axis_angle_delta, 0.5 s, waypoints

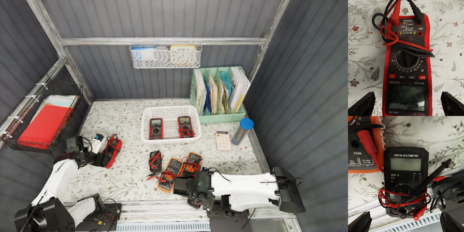R 43 -158 77, 9 -5 -100, -42 -91 1, 87. L 251 329 86, 48 -17 -86, -30 -95 1, 85. Camera -119 -49 873, 63 -1 -78, -3 -100 0

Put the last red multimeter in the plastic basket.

right position: 0.0 0.0 0.0; rotation: 0.92 -0.18 -0.36 0.1
left position: 0.7 -0.4 0.5; rotation: -0.28 -0.81 -0.52 3.8; gripper: 8.7
